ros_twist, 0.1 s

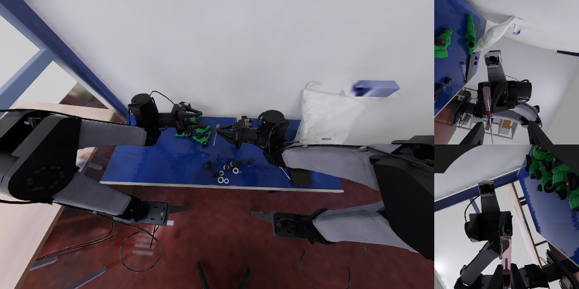R 303 20 167, 23 96 -15, -35 -6 -93, 10. L 336 101 189, 13 -99 -4, 28 0 96, 48. Camera 49 4 562, 44 5 -90, 8 -100 -2

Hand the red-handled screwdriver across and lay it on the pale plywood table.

right_twist: {linear: {x: 0.000, y: 0.002, z: 0.006}, angular: {x: 0.00, y: 0.00, z: 0.03}}
right_gripper: {position: 0.000}
left_twist: {linear: {x: 0.000, y: 0.000, z: 0.000}, angular: {x: -0.03, y: 0.01, z: -0.03}}
left_gripper: {position: 0.046}
